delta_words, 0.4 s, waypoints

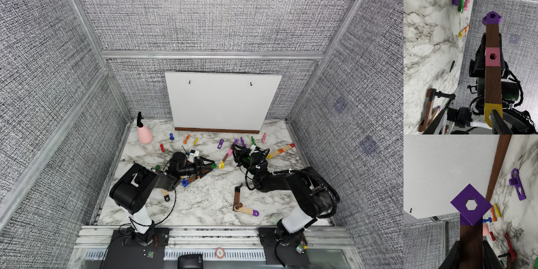R 175 742 518, -48 15 86, -2 98 -18, 25. L 50 754 414, 95 17 24, 13 -97 19, 52. Camera 886, 0 77 64, 100 0 0

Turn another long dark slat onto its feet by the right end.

R right 1 down 1 tipaway 0 close 25 L right 12 up 32 away 6 cw 1 tipright 7 open 1
